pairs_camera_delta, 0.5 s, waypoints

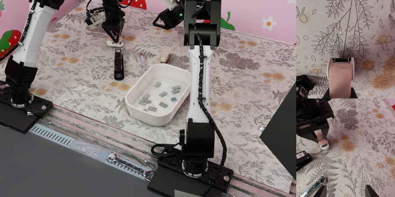R 44 -294 1268, -68 8 73, 59 -54 60, 49. L -127 -245 1352, 8 71 70, 25 -69 67, 22. Camera 795, -2 -73 -69

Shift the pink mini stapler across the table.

R: rotation rx=+0.0 ry=+0.1 rz=+0.0 grip=-1 | L: position x=-7 y=+16 z=+7 rotation rx=-2.1 ry=-1.9 rz=+2.4 grip=-10
